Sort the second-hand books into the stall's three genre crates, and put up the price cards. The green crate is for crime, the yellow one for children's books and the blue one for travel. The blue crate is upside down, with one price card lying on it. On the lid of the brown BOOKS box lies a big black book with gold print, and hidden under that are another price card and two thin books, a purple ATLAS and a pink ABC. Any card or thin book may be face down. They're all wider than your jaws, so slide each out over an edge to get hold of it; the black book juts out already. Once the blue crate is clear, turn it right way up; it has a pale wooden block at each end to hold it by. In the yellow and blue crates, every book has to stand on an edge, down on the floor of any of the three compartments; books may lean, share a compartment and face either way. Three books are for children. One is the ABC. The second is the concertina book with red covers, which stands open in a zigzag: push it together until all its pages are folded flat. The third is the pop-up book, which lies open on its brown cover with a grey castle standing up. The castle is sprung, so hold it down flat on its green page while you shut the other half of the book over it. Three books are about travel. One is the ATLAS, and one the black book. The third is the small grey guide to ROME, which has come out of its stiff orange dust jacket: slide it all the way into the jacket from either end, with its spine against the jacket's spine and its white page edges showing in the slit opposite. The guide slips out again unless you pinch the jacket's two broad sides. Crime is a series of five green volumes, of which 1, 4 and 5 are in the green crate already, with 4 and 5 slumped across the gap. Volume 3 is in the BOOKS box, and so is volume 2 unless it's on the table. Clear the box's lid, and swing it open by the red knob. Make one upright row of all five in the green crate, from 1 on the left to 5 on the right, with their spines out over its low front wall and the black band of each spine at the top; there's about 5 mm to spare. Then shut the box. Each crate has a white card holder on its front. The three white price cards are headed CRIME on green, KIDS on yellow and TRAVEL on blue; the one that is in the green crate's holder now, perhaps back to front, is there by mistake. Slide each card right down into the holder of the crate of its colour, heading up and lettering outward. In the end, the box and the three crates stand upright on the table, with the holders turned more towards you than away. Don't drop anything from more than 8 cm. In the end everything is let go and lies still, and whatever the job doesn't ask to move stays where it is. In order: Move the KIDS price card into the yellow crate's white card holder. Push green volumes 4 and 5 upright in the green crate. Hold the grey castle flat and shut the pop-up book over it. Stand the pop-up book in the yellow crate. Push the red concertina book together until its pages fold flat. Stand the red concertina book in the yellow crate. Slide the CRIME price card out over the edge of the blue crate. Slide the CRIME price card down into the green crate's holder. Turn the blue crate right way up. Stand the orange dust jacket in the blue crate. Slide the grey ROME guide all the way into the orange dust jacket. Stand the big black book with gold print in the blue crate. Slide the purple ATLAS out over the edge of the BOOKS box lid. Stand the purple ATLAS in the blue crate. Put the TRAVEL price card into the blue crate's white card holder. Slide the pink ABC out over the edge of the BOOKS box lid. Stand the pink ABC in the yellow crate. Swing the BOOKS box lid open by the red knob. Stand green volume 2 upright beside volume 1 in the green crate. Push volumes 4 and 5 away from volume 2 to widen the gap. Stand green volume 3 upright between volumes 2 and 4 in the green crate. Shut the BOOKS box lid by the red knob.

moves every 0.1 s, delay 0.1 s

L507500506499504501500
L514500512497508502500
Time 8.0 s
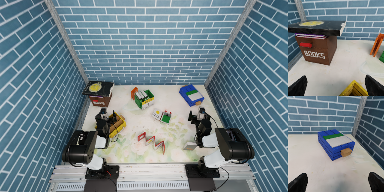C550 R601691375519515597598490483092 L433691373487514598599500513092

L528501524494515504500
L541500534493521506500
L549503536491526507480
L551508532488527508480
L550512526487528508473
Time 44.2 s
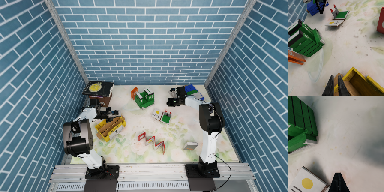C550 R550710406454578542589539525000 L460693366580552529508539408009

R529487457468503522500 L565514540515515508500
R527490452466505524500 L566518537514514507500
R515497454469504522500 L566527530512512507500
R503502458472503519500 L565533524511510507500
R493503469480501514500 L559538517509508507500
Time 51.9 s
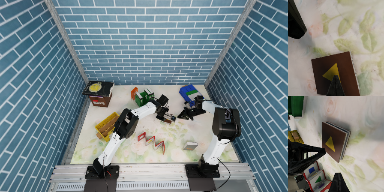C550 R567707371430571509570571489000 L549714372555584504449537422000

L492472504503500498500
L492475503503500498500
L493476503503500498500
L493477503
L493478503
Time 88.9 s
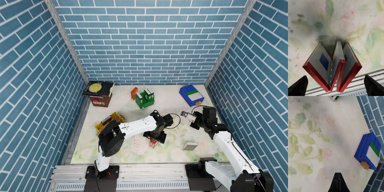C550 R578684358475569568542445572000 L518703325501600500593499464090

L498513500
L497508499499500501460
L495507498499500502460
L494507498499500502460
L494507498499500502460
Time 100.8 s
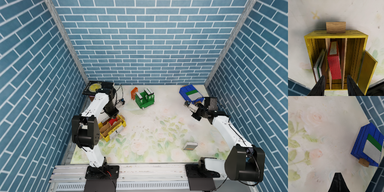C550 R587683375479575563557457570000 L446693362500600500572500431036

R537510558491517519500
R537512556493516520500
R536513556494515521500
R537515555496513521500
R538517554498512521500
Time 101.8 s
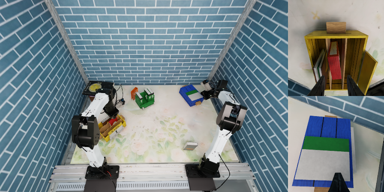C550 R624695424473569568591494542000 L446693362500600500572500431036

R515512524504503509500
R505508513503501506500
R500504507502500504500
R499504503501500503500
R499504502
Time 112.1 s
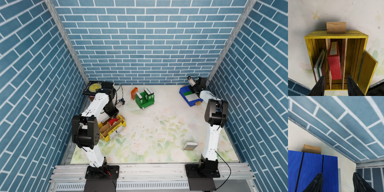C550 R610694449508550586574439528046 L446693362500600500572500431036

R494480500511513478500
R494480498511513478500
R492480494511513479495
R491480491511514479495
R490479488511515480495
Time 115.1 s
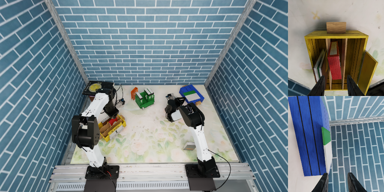C550 R587700412579499561504400493030 L446693362500600500572500431036

R511524486494507497500
R510522486494506497500
R508520487495505497500
R506518488495505498500
R506518489496505498500
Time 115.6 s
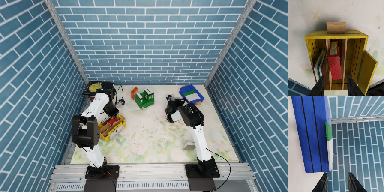C550 R588702410580499560502400495030 L446693362500600500572500431036

R505518490495504498500
R505518490495504498500
R504516492496503499500
R503510494497503499500
R502504497
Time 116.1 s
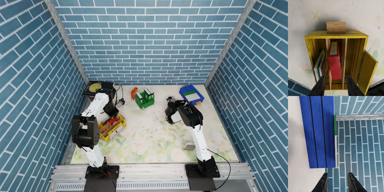C550 R589706408582499557500400499030 L446693362500600500572500431036

hold
hold
hold
hold
R507500506
R514499510
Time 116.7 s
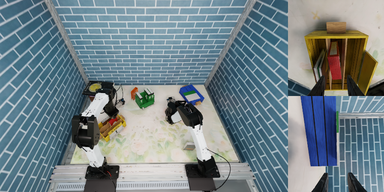C550 R590706407583500556500400499030 L446693362500600500572500431036

R520499516
R525498520
R522497522
R518496521502497501500
R508496516502496500500
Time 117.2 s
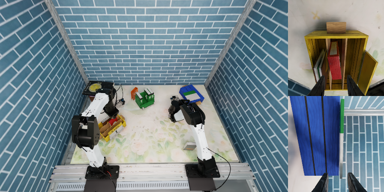C550 R599707411585500553500400501030 L446693362500600500572500431036

R501496512502496500500
R497496509502496500470
R497495508502497501470
R497495507502497500489
R498502505498497499500
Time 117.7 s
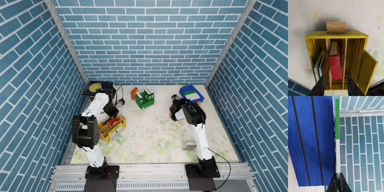C550 R600706413584499554501400497004 L446693362500600500572500431036

R499500505
R499500504
R499501504
R499500503
R499492502
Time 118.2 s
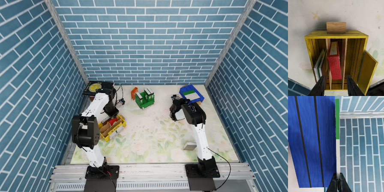C550 R600706414583499556500400499004 L446693362500600500572500431036

R500485501
R500478500
R500471500
R500472499
R501474498
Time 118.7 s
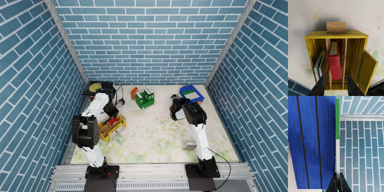C550 R599705415582501557499400502004 L446693362500600500572500431036

R502477497504502502498
R502477496505503502498
R502478497506503502498
R501484498506502502498
R502493497504502501498
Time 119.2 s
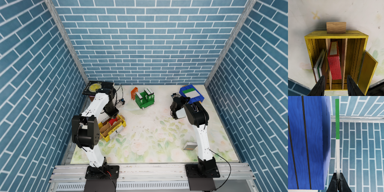C550 R599700415581501558499400502004 L446693362500600500572500431036

R502499497503502501498
R501500498
hold
hold
hold
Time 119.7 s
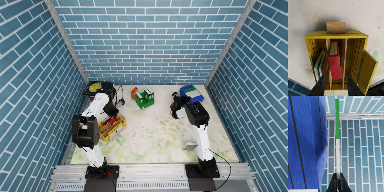C550 R600699415583500556500400499004 L446693362500600500572500431036

R499502500
R500503500
R500503500
R499503500
R499503500
R493500506502495501498 L506495506502505496500
R487496512505490503498 L511489512504510493500
R474489522511479507498 L525474525511521485500
R463483531516469510498 L536460536517530479500
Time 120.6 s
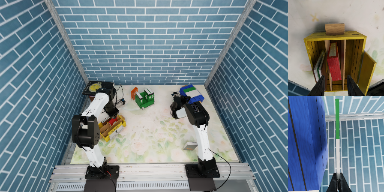C550 R599698416581499559502400496004 L447693364503600501569498428036

R447476537520458514498 L547448543524540474500
R433469540523451518498 L554443545528546472500
R422463536523446521498 L559444543532550474500
R416461531522443523498 L563445543536551475500
R414463520518441525498 L561447537537549478500
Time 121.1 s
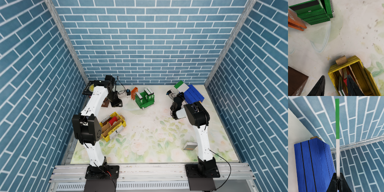C550 R582696427546497589526405484004 L462676380535592520530509405036

R414464512515440525498 L560447534538546479500
R413464500511439525498 L550457526532536483500
R413462492508439524498 L541467520526527486500
R414461480504438523498 L527478512518517490500
R417459471501438522498 L517483508512511493500
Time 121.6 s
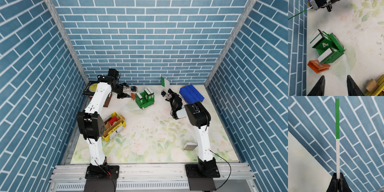C550 R553690431481492598560420505004 L480664391561574527492539408036

R423459461498438520498 L510485506509507495500
R428458455495438517498 L507487505506505496500
R434460445492438513498 L506487505506504496500
R439463438489437510498 L506487504505503496500
R450471435487441505498 L505489502504502496500
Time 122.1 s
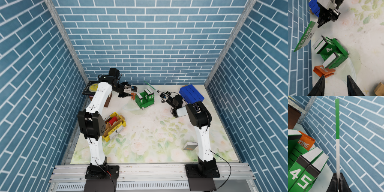C550 R527683417423487563556439556004 L482662392565571527488545411036

R459478436486446501498 L503492502503501498500
R472484446487457498498 L502494501
R481487457490467497498 L501496500
R488487472494478497498
R492487483497487498498
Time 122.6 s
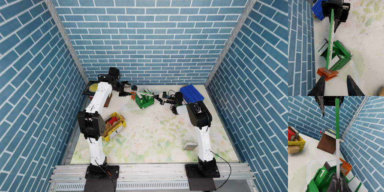C550 R516679400402490517519451585004 L483660393567568528488548413036

R494487490499492499498
R495487494500495499498
R495487496500497500498
R495487497
R496487498
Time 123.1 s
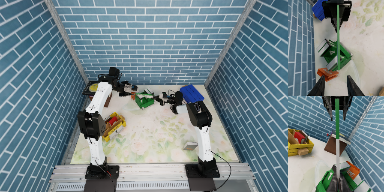C550 R515678397401491509512454588004 L484660393567568528488548413036

R497492499
R499497500
R500502501
R500504501
R500503501
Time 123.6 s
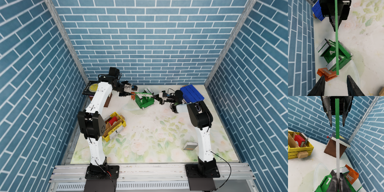C550 R514675396401491508511453587004 L484660393567568528488548413036

R501502501
R500502500
R500502500
R501502501
R501502501
R501502501
R500502500
R500502500
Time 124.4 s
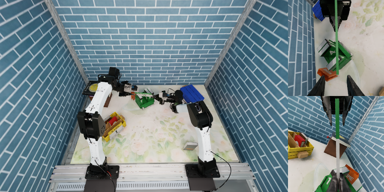C550 R514675396401491508511453588004 L484660393567568528488548413036

R500502500
R500502500
R500502500
L507505501500499501500
R500502500 L513509501500498502500
R500502500 L512507502
R500502500 L511506505
R500502500 L508504508502497500500
R500502500 L507507508502497500500
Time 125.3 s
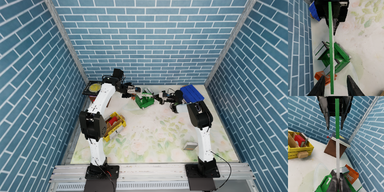C550 R514675396401491508511453587004 L488663392566570528487547413036

R500502501 L506506507
R500502501 L507503507
R500502500 L506501507
R500502500 L506503508
R500502500 L506505507
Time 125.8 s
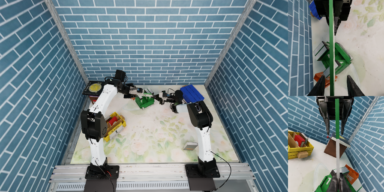C550 R514675396401491508511453587004 L491666393565570529488548413036

R500502500 L505505506
R500502501 L503505506
R500502500 L501505505
L500505505499499500464
L500505504499499500464
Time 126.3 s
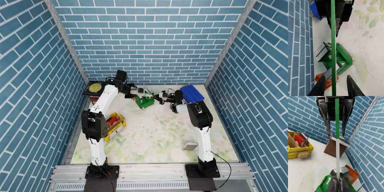C550 R514675396401491508511453587004 L492666394565570530489549413026

L500505504499500500485
L500505504
L500505504
L500505504
L500505504
L501504503
L501503502
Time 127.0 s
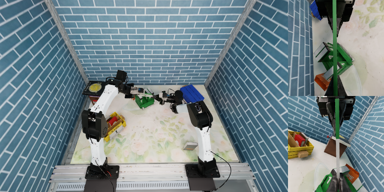C550 R514675396401491508511453588004 L492666394565570530489548413004

R499498500 L500502502
R499497500
R499497500
R499497500
R499497499
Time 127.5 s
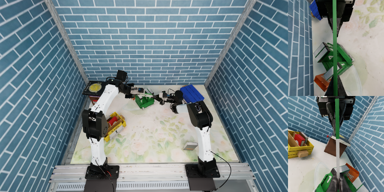C550 R515676397401491508511454588003 L492667395565570530489548413003

R499497500
R499497499
R499497499
R499498499
R499498499
R499498499501499500521
R499498500501499500521
R500498500501499500516
R502499501 L500494497
R504501502 L501490496
R504502502 L501490496
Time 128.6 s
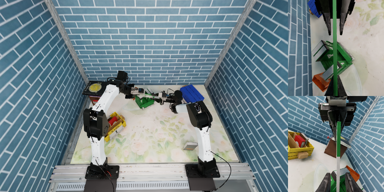C550 R513675396401491507511452587023 L492670396564571529488547412004

R512503502 L501491496
R519503501 L501491496
R526504500 L501491496
R528505498 L501491496
R524508495 L501492496
R518508493 L501493497
R513506493 L501497497
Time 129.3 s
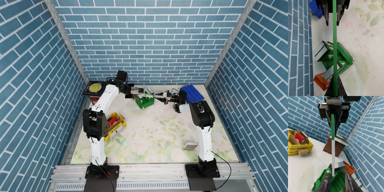C550 R522675397401490508512452587023 L492668396564570530489548413004

R512506494
R512507494
R512508495
R512508495497500499500
R511508496
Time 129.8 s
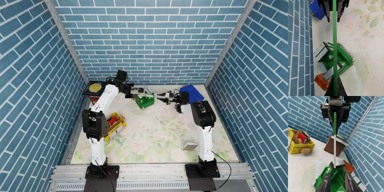C550 R525675396401490507511451586023 L492667395565570530488548413004

R508507496497500499500
R505505497
R504505497
R503505497
R503505497
R503505497
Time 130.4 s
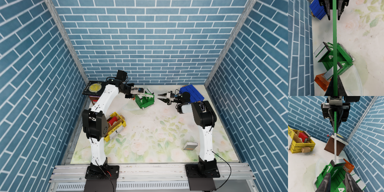C550 R527675396401490507511451587023 L492667395565570530488548413004

R503504497
R502502499
R501499499
R500498500
hold
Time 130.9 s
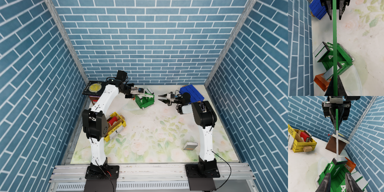C550 R528677395401491507511453588023 L492667395565570530488548413004

hold
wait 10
R503493502498502500500 L506502498496497497497
R506486503496505501500 L513504496492494495497
R513471506491510501500 L523514493484487491497
R519461509487515502500 L531520492478481487497
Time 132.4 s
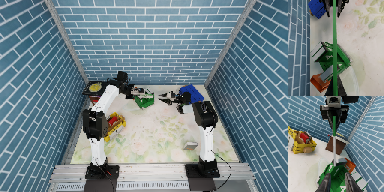C550 R528675395401491508511455588023 L493669394565570529491545411003

R523456511485519503500 L529529500476473487497
R525459511484521503500 L522533510477468488497
R521475511484518503500 L513529520483467491497
R517489511485516502500 L507526525488469493497
R510504512487511501500 L505524526492471494497
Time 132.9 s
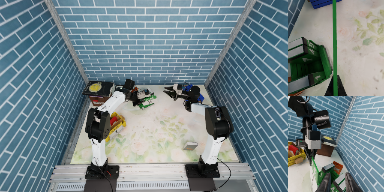C550 R536653395405490528530465589023 L502684390565571526524513404004

R506513510490507500500 L505526525493473494497
R503513508493504500500 L503527524495478496497
R503510506496503500500 L502525524497483497497
R503508505498503500500 L500519521499488498497
R502507505498503500500 L500517516500492500497
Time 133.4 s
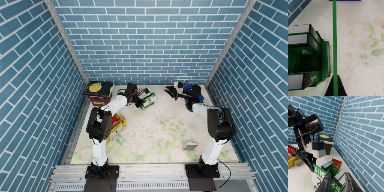C550 R538653397406493534535473590023 L504690395562570535547502412004

R502506504 L499514512500495501497
R501505503 L499513511501496501497
R501504502 L500513510500497501497
R500503501 L499513510500497502497
R500503501 L499512508
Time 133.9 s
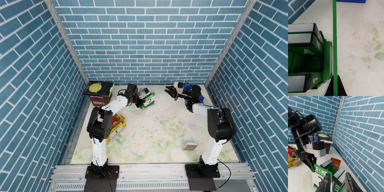C550 R538654398407493537537474589023 L504692396562569538551501414004

R499503501 L499506506
R500503500 L501499504
R500502500 L501495503
R500503500 L502495502
R500502501 L502495501
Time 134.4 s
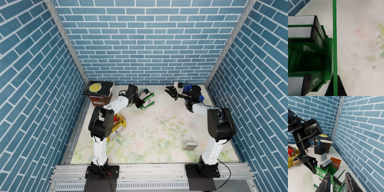C550 R538654398407493537537474589023 L503696398559571538553502415004

R500502501 L502496501
L501496501
L501497500
hold
hold
